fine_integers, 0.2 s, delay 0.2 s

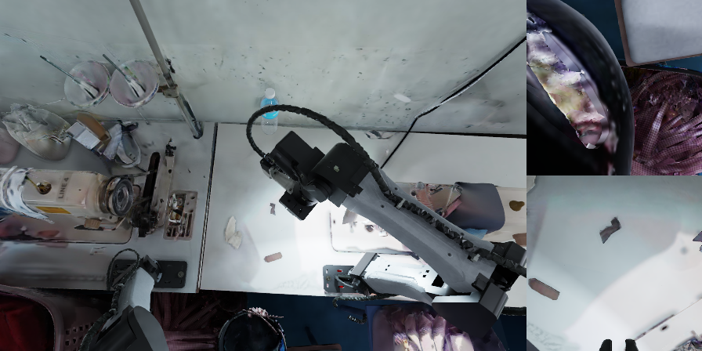R 166 -93 174, 11 14 -98, 77 -63 0, 9. L -234 25 -39, 10 0 -99, -99 12 -10, 6. Camera -21 -18 782, 38 0 -93, 2 -100 1
16624,-9328,17425,-27596,-13067,-2438,936,-23426,2460,-3884,-20325,22936,-1111,590

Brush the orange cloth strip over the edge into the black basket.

11987,-7415,12078,-26303,-15773,-56,966,-23097,1812,-10768,-20070,22834,-1477,0
